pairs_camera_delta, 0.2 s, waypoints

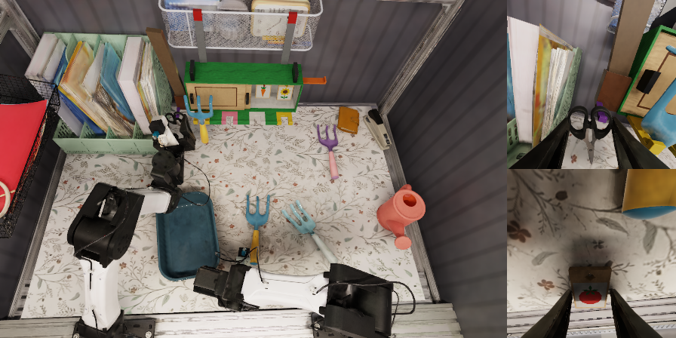R -38 352 824, -4 47 88, 99 10 -1, 49. L -232 -142 888, -6 -93 36, 98 -13 -18, 57. Camera 908, 5 -46 -89

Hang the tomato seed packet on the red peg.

R: position x=+0 y=+0 z=+1 grip=-43 | L: position x=-1 y=+0 z=+0 rotation rx=+0.6 ry=+0.2 rz=+0.1 grip=-41
